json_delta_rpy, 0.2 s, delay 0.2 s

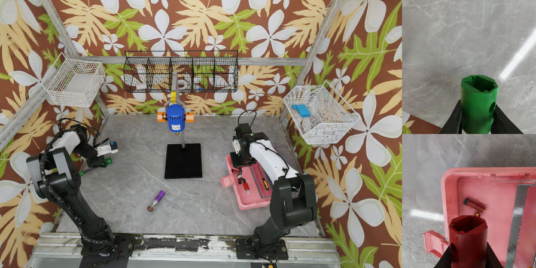R 318 -234 113, 17 6 -98, 18 -98 -3, 32. L 347 426 61, 10 -17 -98, -86 -51 0, 32. Camera -127 -66 871, 64 1 -77, 2 -100 0

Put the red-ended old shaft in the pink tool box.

{"right": {"position": {"x": 9.8, "y": 4.0, "z": 1.8}, "rotation": {"roll": 1.2, "pitch": -3.1, "yaw": -0.1}, "grip": 0.21}, "left": {"grip": 0.21}}
